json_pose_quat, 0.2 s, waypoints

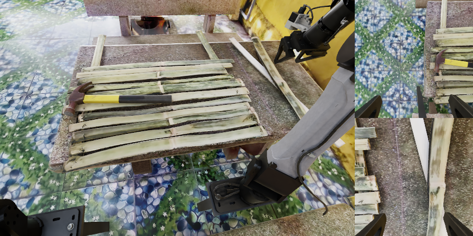R 356 -503 139, 26 0 -97, -1 -100 0, 82. L 279 307 300, 47 0 -88, 1 -100 0, 92. Camera -26 -19 458, 52 -17 -84, -18 -98 9
{"right": {"position": [0.356, -0.503, 0.139], "rotation": [0.000, -0.992, 0.007, -0.129], "gripper": 0.082}, "left": {"position": [0.279, 0.307, 0.300], "rotation": [0.001, 0.970, 0.004, 0.244], "gripper": 0.092}}

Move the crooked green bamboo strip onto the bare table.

{"right": {"position": [0.371, -0.531, 0.122], "rotation": [0.005, -0.992, 0.000, -0.126], "gripper": 0.080}}
